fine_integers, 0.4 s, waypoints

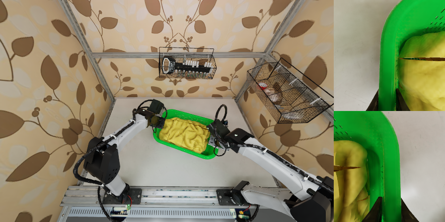R 255 -220 146, 43 -17 -89, -37 -93 0, 22. L 381 117 142, 42 -20 -89, -34 -94 5, 21. Camera -46 62 792, 63 1 -77, 1 -100 -1
25519,-21952,14603,29124,-5565,7104,2180,38101,11650,14150,28891,-4869,6915,2123

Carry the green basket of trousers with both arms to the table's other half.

26138,-27671,13754,29023,-5132,7448,0,38578,6016,14252,29184,-5113,7464,0
